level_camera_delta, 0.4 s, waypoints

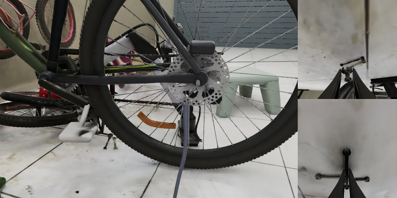R 141 457 1861, 1 100 -1, 100 -1 -10, 7. L -197 417 865, 22 96 -19, 61 2 79, 24. Camera 470, 0 32 95, 100 0 0

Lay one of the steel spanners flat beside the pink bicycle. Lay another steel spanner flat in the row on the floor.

R503502498498500501493 L564474654504477509476
